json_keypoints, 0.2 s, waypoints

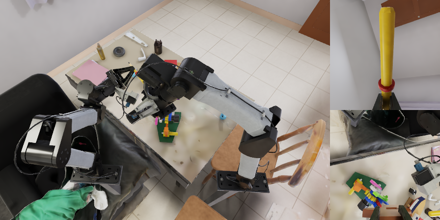R 151 74 307, 15 45 -88, 67 61 42, 23. L 335 160 301, 60 -76 25, 42 4 -91, 9. Camera -189 0 857, 53 3 -85, 5 -100 -1
{"right": {"points": [133.4, 19.9, 413.0, 136.7, 60.7, 298.1, 166.0, 87.0, 316.5]}, "left": {"points": [262.9, 251.5, 271.0, 341.1, 161.0, 287.7, 328.9, 159.8, 313.9]}}

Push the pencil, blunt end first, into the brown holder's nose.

{"right": {"points": [133.5, 20.1, 412.9, 144.6, 67.8, 303.0, 158.1, 80.0, 311.4]}, "left": {"points": [247.8, 245.6, 276.5, 319.8, 152.2, 300.9, 310.5, 151.8, 318.6]}}
